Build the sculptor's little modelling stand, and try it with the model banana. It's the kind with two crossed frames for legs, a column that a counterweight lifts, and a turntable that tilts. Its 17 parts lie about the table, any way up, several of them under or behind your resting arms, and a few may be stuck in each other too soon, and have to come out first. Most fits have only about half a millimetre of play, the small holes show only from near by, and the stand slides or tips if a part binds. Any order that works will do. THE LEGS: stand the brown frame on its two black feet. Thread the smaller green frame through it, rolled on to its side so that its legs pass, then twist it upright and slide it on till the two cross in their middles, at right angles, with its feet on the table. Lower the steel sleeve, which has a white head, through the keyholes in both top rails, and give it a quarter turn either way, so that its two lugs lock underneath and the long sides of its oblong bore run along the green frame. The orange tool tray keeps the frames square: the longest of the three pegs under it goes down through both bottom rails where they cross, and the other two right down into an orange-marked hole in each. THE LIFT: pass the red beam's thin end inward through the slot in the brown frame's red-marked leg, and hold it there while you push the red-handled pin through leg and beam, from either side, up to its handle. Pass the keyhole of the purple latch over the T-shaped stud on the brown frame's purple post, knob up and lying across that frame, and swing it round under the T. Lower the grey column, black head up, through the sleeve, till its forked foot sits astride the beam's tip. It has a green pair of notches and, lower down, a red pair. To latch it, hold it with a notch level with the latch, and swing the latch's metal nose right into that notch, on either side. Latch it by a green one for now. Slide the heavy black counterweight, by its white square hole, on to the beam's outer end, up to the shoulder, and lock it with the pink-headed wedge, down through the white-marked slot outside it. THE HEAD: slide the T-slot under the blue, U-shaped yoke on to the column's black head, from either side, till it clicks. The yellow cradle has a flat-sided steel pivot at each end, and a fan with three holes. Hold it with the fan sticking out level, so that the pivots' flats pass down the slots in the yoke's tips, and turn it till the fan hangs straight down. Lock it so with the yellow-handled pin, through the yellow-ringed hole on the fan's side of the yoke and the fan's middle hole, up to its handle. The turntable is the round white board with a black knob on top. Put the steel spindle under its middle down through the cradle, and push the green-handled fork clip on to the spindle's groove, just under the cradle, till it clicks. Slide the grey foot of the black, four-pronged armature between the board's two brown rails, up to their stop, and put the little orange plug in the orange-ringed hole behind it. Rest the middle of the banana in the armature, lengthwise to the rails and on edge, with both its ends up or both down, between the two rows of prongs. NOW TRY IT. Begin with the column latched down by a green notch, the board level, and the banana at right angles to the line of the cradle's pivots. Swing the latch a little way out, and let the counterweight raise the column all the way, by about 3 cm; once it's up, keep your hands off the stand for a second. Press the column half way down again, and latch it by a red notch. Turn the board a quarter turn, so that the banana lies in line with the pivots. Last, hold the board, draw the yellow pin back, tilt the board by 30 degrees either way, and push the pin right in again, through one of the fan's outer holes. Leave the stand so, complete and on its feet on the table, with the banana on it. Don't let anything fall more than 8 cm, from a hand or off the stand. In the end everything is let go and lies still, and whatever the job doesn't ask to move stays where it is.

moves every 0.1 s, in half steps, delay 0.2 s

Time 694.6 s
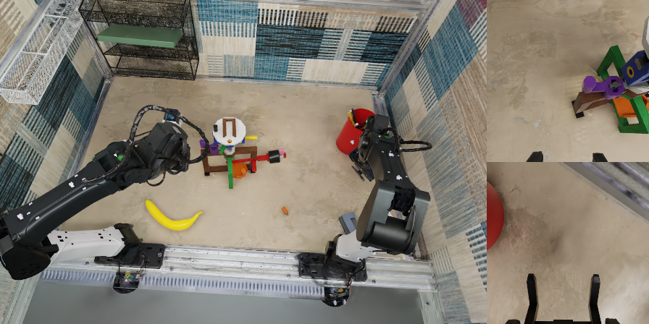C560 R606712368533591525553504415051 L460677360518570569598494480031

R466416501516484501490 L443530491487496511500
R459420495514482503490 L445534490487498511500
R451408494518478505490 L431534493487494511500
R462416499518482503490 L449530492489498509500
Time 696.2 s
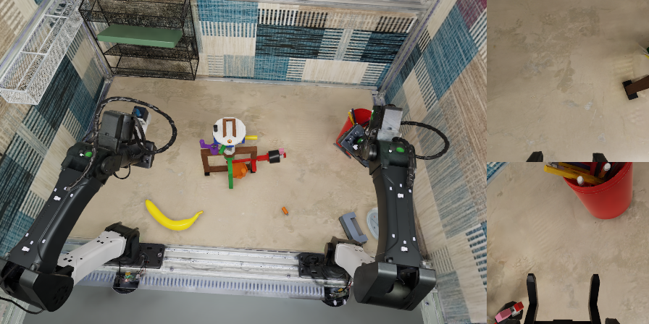C560 R579674368501576565578540451051 L439681362516577561597500474031

R417408537549448508490 L568478521506562496500
R415408535549448508490 L570478520504562496500
R414412533551448506490 L570478519504562496500
R414418531549448506490 L570478517506562496500
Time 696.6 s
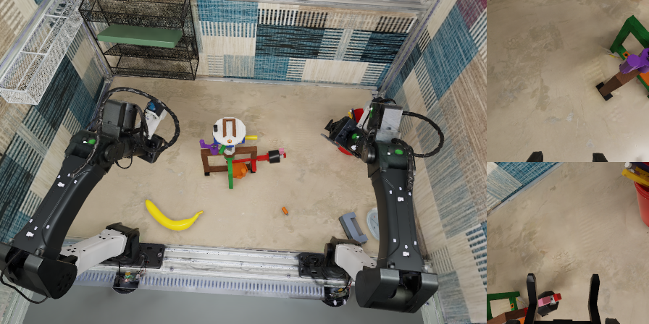C560 R569667372482565574582551475051 L448677366533576555586500449031

R414426527549446506490 L569478513504562494500
R416430525547446506490 L571480508504564494500
R416436523546446504490 L571482506502564494500
R415440519546446504490 L570486500500564496500
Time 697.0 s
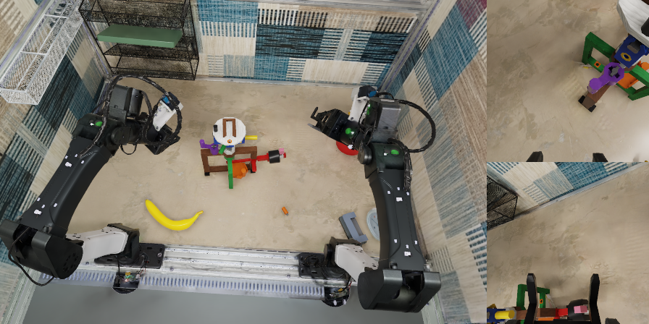C560 R558659376463550578582557503051 L457674370548574546569501427031

R415444513546446502490 L570486498500564496500
R416446509548446502490 L570486496498564494500
R416448505548446502490 L566488495498564494500
R418452501548446502490 L562490493496562494500
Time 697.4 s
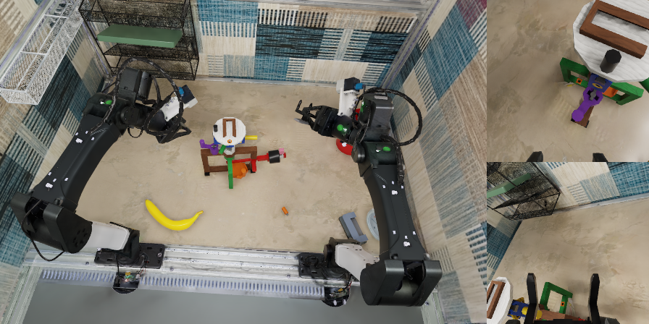C560 R547656379444537574577557530051 L466670374560573533546503411031

R417456495548446502490 L559492489494560494500
R419460488550446502490 L557494485494558494500
R420466482550446502490 L541500481492542495500
R422470478550448502490 L524506474490528497500
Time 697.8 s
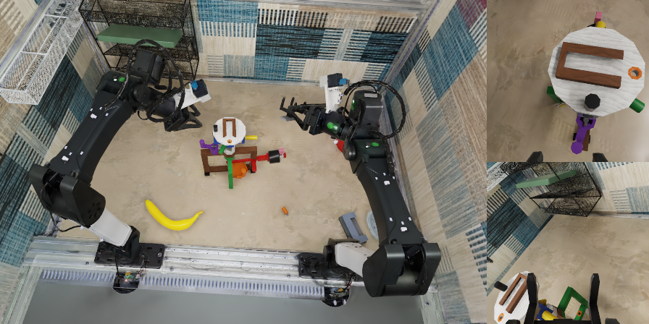C560 R537654380427525564566551555051 L475667378567572518520505402031

R422474472550448502490 L512508473488516497500
R421478468550448504490 L510506479488512497500
R423482462552448504490 L511506485490508495500
R422488458550448504490 L511508487488508495500
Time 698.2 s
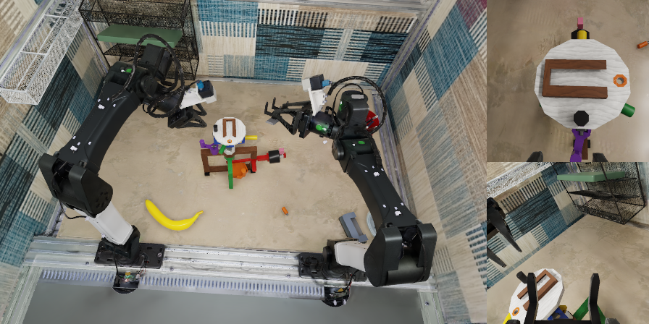C560 R526655378414515548550542576051 L478666377569572510508506401031

R426490454550450504490 L509510489490506497500
R430492451548454504490 L505508492492504499500
R438496453544458504490 L504502496
R442498452541462505490
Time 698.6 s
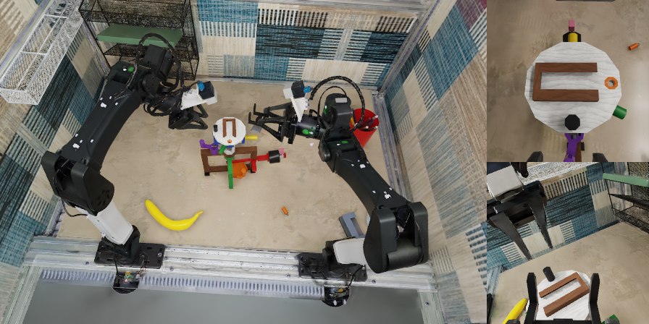C560 R515658374404507528529528591051 L479667376570571505505502400031

R448498456537468505490
R452498458533472505490
R459498461531474506490
R463498467527478506490
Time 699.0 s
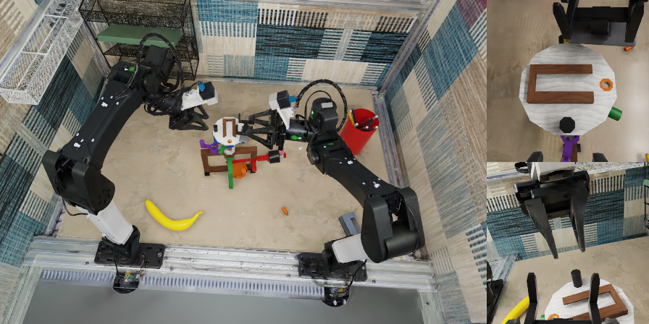C560 R506661368401503513513516598051 L479667375570571503505500400031

R470498470523482506490
R474496474518484505490
R478494476516486505490
R480494480516488503490
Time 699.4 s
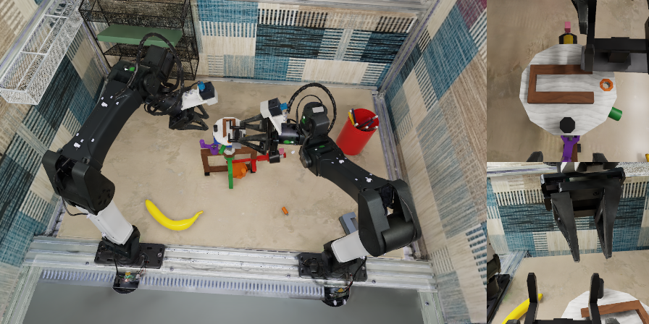C560 R501663364400501504504508600051 L479667375570571504505501400031

R480496480514488503490
R480500480512488503490
R480500481512490503490
R485498483510492503490
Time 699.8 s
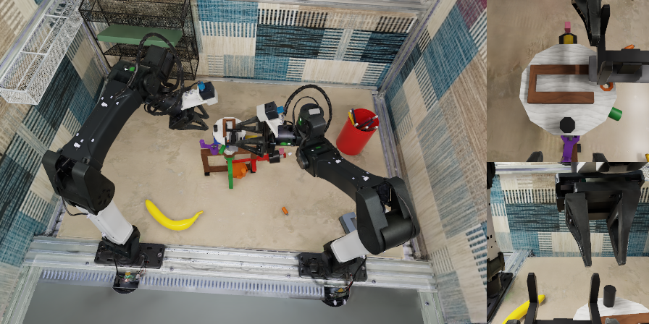C560 R499663362400500500500504600051 L479667375570571504505501400031

R489494487508494501490
R491494491508494501490
R493494491506496502490
R493494491506496502490
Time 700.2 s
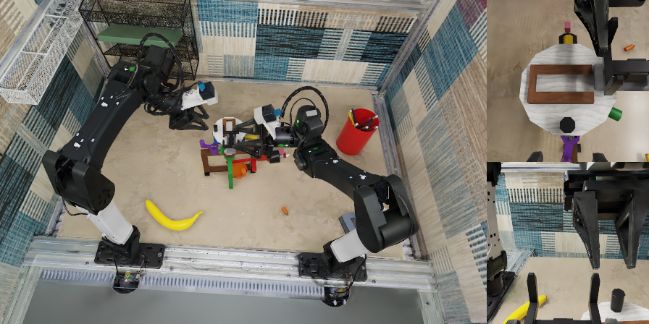C560 R498664361400500498498502600051 L479667375570571504505500400031

R493494491506496502490
R493494493504496502490
R496494496
R498494498
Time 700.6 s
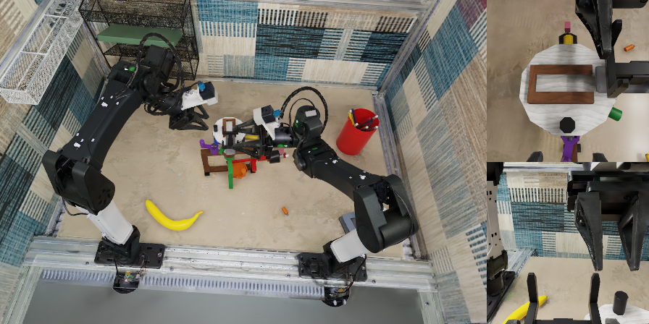C560 R497664360400499497497500600051 L479667375570571504505500400031

R500496500
hold
hold
hold
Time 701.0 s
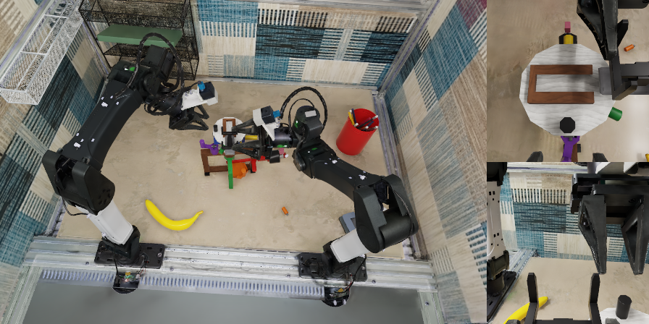C560 R497663360400499495495499600051 L479667375570571504505501400031

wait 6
L510510499
L520520500
L524526500
L520532500498496500500
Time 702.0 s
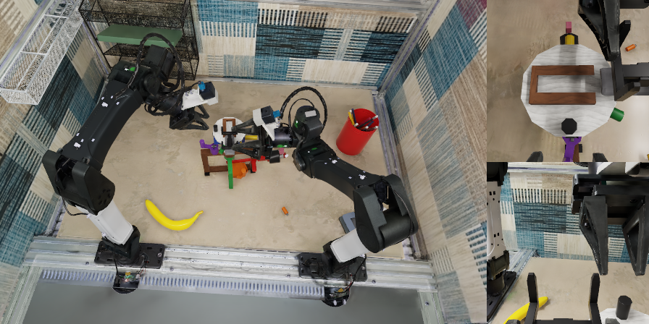C560 R497663360400499495495499600051 L480667375570571504504502400031

L514524503
L510520503
L510514501
L510516499
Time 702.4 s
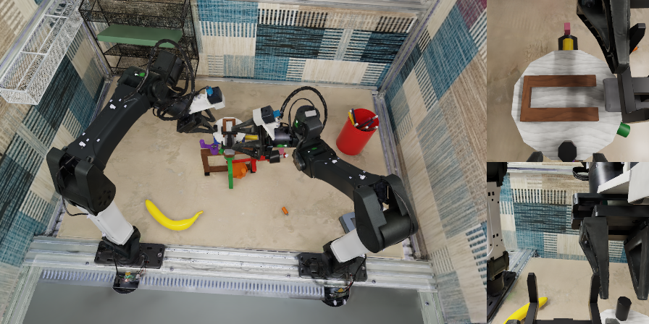C560 R497663360400499495495499600051 L484671375570571504504501400031

L510516497
L508514497
L502510498
L500508496
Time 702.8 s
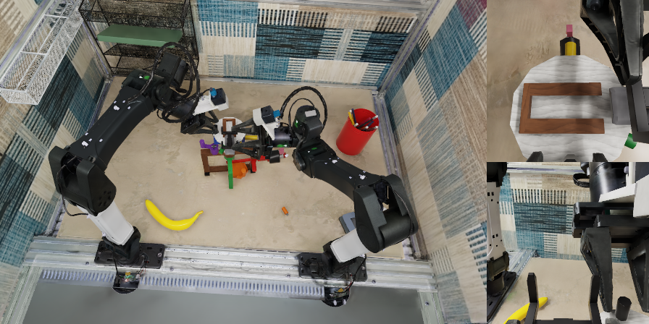C560 R497663360400499495495499600051 L486673376570571505504502400031

L498508496
L496508494
L496508494
L495506492
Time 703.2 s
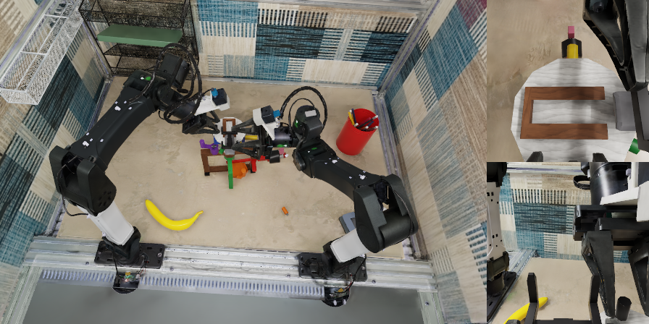C560 R497663360400499495495499600051 L486673376571571505505503400031

L496504494
L498498496
L498494498
L498494498
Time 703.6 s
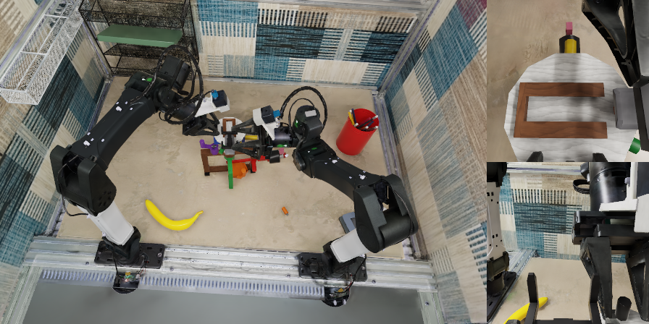C560 R497663360400499495495499600051 L486675376570571504505501400031

L498494498
L498494498
hold
hold
